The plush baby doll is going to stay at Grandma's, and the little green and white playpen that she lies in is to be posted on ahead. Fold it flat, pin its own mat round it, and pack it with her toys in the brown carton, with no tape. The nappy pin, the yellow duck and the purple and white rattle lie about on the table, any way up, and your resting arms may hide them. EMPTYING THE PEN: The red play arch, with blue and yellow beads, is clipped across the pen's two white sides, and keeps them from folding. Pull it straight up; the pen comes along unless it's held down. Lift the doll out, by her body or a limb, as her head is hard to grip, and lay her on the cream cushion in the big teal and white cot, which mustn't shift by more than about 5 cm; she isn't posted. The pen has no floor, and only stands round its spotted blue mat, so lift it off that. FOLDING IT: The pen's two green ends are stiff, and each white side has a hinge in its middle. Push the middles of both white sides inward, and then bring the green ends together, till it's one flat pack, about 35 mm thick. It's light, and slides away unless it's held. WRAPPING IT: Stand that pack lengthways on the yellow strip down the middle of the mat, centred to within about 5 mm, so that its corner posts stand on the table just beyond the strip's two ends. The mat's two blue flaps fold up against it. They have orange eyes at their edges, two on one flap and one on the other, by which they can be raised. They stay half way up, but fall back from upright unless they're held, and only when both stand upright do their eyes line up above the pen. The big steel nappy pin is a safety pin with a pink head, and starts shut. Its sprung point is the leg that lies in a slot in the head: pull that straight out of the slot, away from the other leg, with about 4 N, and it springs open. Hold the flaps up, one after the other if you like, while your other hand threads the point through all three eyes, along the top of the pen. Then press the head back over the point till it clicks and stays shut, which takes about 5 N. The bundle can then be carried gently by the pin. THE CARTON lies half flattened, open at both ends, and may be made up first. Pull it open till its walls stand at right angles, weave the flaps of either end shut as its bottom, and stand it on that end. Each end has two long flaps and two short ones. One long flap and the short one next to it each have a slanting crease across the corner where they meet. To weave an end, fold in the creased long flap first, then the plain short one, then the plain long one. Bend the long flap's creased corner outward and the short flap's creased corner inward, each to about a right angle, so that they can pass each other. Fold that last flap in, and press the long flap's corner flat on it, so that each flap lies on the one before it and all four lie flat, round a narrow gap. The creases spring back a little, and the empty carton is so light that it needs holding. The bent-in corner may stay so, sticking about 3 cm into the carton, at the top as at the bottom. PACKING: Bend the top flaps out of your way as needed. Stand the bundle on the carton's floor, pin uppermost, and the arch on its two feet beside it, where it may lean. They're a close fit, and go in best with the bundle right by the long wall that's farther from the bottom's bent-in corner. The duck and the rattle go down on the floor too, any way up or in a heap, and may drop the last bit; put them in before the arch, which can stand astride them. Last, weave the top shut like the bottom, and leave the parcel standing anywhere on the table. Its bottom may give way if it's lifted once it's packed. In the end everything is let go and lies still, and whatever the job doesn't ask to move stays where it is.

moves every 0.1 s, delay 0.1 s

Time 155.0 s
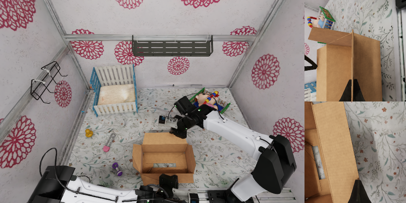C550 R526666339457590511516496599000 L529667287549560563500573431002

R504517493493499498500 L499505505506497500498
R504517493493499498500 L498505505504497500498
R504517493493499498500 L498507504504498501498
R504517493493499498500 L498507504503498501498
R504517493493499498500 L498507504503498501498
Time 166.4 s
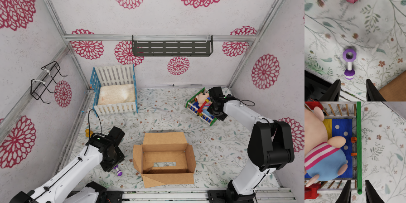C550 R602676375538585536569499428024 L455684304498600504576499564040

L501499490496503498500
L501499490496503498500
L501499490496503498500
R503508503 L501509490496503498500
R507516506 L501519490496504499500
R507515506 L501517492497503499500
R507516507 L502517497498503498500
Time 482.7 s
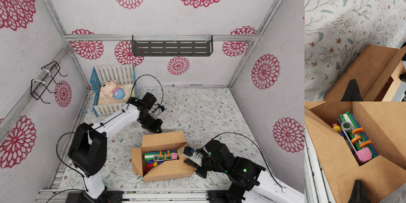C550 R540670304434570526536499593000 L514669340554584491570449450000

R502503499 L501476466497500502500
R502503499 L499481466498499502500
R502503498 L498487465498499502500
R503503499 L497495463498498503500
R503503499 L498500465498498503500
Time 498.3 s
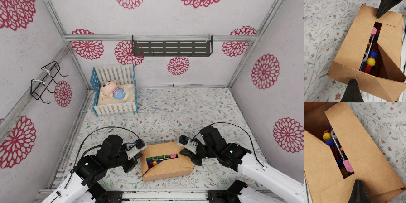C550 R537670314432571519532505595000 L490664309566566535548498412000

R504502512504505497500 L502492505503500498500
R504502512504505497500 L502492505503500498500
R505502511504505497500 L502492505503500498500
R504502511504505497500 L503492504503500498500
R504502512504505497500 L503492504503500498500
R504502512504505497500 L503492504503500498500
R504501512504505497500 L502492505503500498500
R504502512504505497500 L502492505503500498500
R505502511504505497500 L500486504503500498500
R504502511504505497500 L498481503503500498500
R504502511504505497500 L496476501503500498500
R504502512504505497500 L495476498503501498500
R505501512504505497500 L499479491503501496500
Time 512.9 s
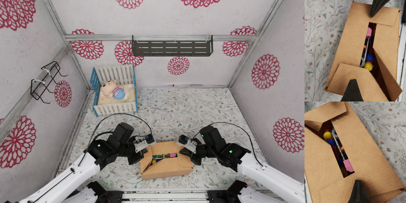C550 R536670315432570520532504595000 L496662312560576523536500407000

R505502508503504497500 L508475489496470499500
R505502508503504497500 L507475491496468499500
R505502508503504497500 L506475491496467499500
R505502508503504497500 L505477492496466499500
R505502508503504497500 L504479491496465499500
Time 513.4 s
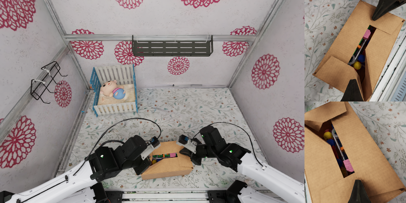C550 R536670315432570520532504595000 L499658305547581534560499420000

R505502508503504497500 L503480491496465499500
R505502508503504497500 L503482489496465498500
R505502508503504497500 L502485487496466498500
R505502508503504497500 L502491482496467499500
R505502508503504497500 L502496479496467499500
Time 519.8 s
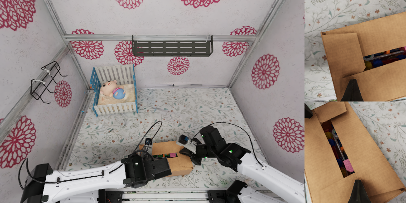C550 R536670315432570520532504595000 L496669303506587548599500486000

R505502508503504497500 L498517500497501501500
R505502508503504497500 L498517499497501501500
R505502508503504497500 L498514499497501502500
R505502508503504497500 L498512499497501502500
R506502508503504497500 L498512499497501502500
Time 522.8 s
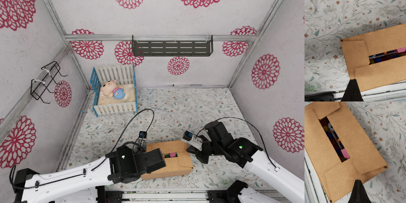C550 R544663314442579521539503592000 L491656304506588548599500486000

R489471505507497509500
R489471505507497509500
R489471505507497509500
R489471505507497509500
R489470505507497510500
R489470505507497510500
R489470505507497510500
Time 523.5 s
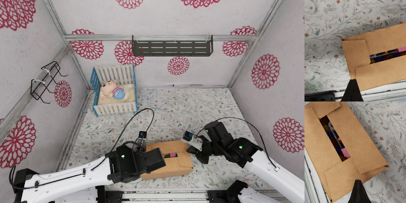C550 R544664314442579521539504592000 L491656304506588547599501486000

R489470505508497509500
R489471505508497509500
R490474505507497508500
R491478504506497507500
R491479504506497507500
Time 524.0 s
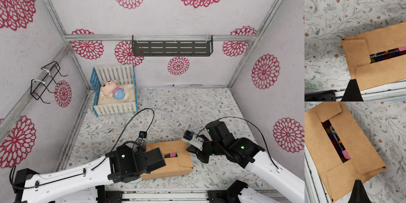C550 R543661314441577522539503592000 L491656304506588546599501486000

R491479504506497507500
R491479505506497507500
R491479505506498507500
R492479505506498507500
R492479505506498507500
R492479505506498507500
R491479505506498507500
R500475507506498506540 L487496506500500500540
R509470509506498506540 L474492511500500500540
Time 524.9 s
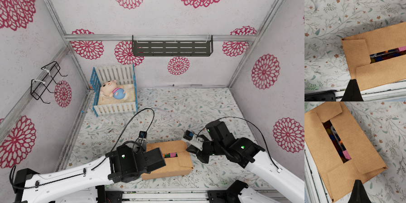C550 R543661314440577522538504592000 L491656304506588546599501486000

R517466510506497506540 L463489515500501499540
R519466506505496506531 L458489514500503500531
R519468502505494505524 L458493511499505502524
R519470500504493505510 L460496510498506504509
R510475497504492505500 L475500504497507504500
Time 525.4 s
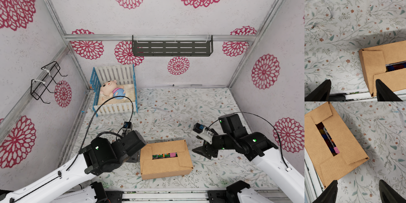C550 R553654320440575526542502591069 L476649312506587549600498492069

R508478497503492504500 L478501503497507503500
R506480497503492504500 L481500503498508502500
R508479500503494504500 L479498506499506501500
R504481500504495504500 L487498502499506501500
R502482498504495504500 L492499501499507501500
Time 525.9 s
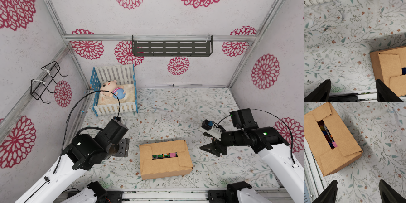C550 R560650320439575525540503591069 L465648315504588547600500491069

R501483499504495504500 L494498502499506500500
R502482501504496505500 L492497504500504499500
R501483502504496505500 L494495503501504499500
R499484501504496504500 L496495503501504498500
R499484501504496504500 L497494503502504498500
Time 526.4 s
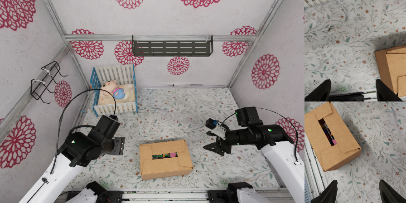C550 R563648321438575524539503592069 L460648317504589545599502488069

R499483501504496504500 L496494503502503498500
R500483502504497504500 L497494503502503498500
R498485501504497504500 L499494502502503498500
R496486500504497504500 L501495501502503498500
R495487500504497504500 L503496500502503498500
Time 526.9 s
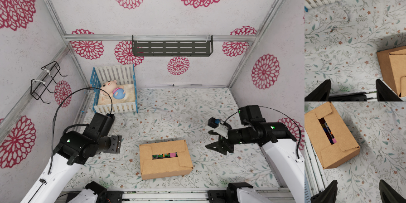C550 R565647321438575523538503592069 L457647318504589545599502488069

R495487501504497505500 L503497500502502498500
R495487502504498505500 L503497500502502498500
R494487502504498505500 L503497500502502498500
R494487502504498504500 L503497500502501498500
R494487502504498504500 L503497500
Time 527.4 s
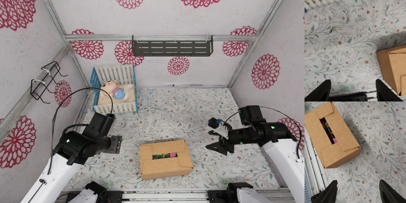C550 R565647320438575523538503593069 L458647318505589544599502486069

R494487502504498504500 L503497500
R495487502504498504500 L503497500
R495487502504498504500 L503497501
R495489502503498504500 L503497501
R495491501503498503500 L502497501
R496491501503498503500 L503497501
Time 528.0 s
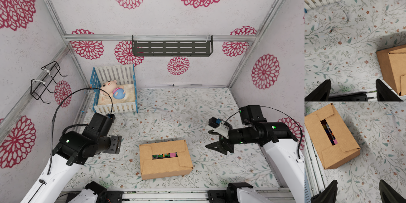C550 R564646321437574523537503593069 L458647318505589545599501486069

R496491501503499503500 L503497501
R496491501503499503500 L503497501
R496492501503499503500 L503497501
R496492501503499503500 L503497501
R496492501503499503500 L502497501
R496491501503499503500 L502498501
R496492501503499503500 L502499502
R497492501503499502500 L502499502
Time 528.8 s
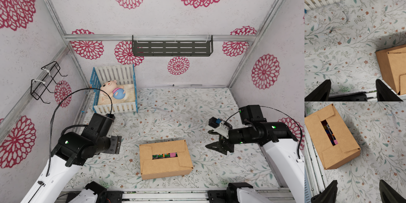C550 R564646321436574523537503593069 L458646317506589545599501486069

R497492501503499502500 L501499502
R498493501503499502500 L501499502
R498492502503499502500 L501499502
R498493501503499502500 L502499502
R498493501503499502500 L502499502
R498493501503499501500 L502499502
R498493501 L501499502
R498493501 L501499502
R498493501 L501499502
R498493502 L501499502
R499494501 L501499502
R499495501 L501499502
R499495501 L501499502
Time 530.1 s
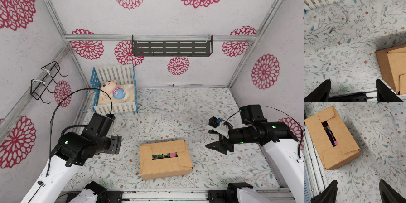C550 R564645321436573523537503593069 L458646317506589545599501486069

done
